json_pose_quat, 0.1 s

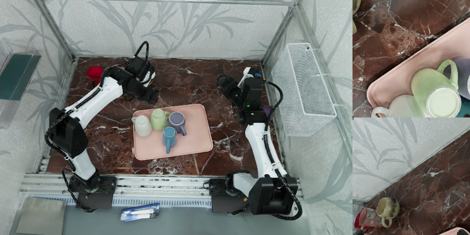R 373 -247 281, 87 30 -39, -8 -70 -71, 77. L 354 82 190, 31 -22 -93, -40 -91 9, 94. Camera -163 -46 989, 46 -1 -89, 2 -100 2
{"right": {"position": [0.373, -0.247, 0.281], "rotation": [0.316, -0.802, 0.226, -0.455], "gripper": 0.077}, "left": {"position": [0.354, 0.082, 0.190], "rotation": [0.081, 0.962, -0.193, 0.175], "gripper": 0.094}}

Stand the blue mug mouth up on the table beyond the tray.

{"right": {"rotation": [0.316, -0.802, 0.226, -0.454], "gripper": 0.076}, "left": {"position": [0.315, 0.058, 0.192], "rotation": [0.069, 0.966, -0.212, 0.130], "gripper": 0.096}}
